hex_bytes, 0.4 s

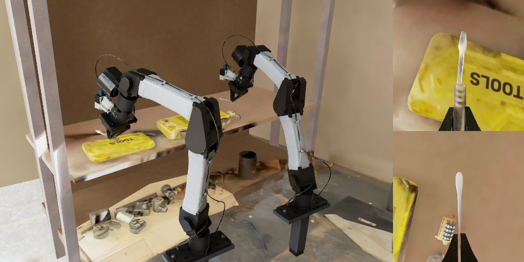R 161 428 1443, -31 87 38, 68 -7 73, 5. L -273 429 1032, -42 83 37, 65 -1 76, 13. Camera 932, 0 37 93, 100 0 0

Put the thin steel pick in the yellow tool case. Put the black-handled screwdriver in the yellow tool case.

8C04BA80FA198E1234FFF800800800800800800E8F
